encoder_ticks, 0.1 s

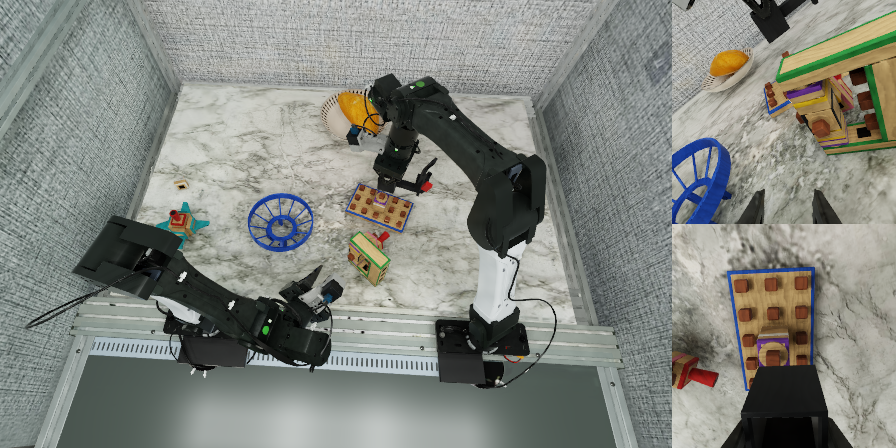R joints 32 114 108 -79 -2 -35, 334 -85 156, 5 7 -100, 92 -39 2, 41. L joints -105 79 22 -1 -72 -28, 96 52 102, 88 -41 -26, -48 -73 -48, 27. Camera -173 11 865, 46 3 -89, 6 -100 0
2410,3349,3277,1152,2021,1653,41,852,2948,2295,2034,1224,1734,27

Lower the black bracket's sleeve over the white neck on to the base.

2420,3329,3199,1219,2001,1642,0,852,2948,2295,2034,1224,1734,27
